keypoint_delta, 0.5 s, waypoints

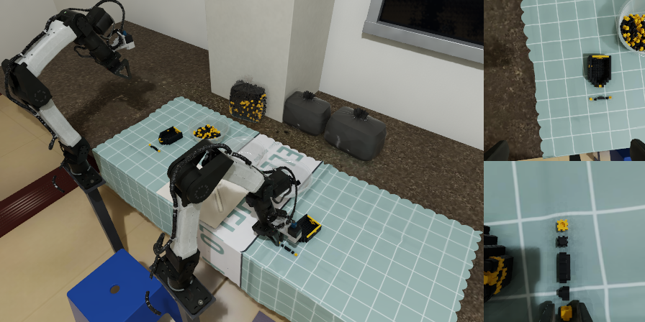R 115 905 594, 37 89 -28, -67 4 -74, 16. L -443 611 1126, 33 89 31, 71 -2 -70, 94. Camera 921, 0 69 73, 100 0 0

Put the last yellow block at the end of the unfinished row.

R495437496563471560509509499 L500500500500500500500500500
